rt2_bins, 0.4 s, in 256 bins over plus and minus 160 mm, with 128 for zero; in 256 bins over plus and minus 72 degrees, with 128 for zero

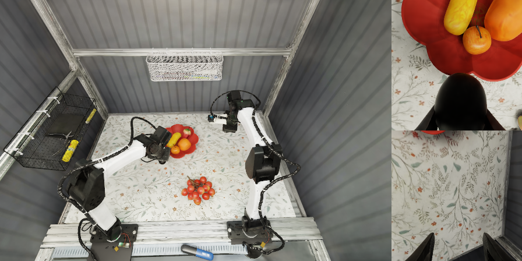R 462 -238 192, 36 11 -93, 93 -14 34, 58. L 340 105 104, 34 -7 -94, -17 -99 1, 43. Camera -129 -63 893, 63 -1 -78, -2 -100 -1

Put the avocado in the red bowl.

0 128 128 128 128 128 128 98 197 129 141 128 129 105 255
